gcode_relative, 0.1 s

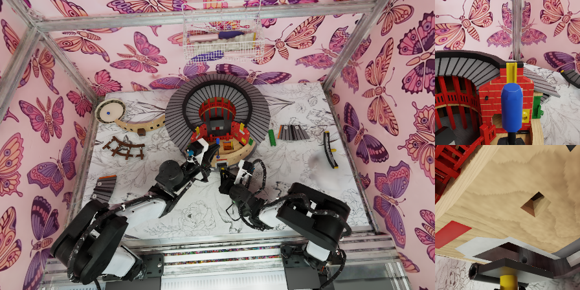R 301 -26 55, 85 37 -38, 0 -72 -70, 11. L 340 0 212, 63 -77 1, -77 -63 0, 4. Camera 25 7 869, 44 -2 -90, -6 -100 -1

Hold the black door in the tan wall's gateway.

T1 G91 G1 X0.1 Y0.5 Z0.0 A-0.1 B0.2 C0.1 S0.0
T2 G91 G1 X-0.3 Y0.8 Z1.1 A0.0 B0.1 C0.2 S0.0
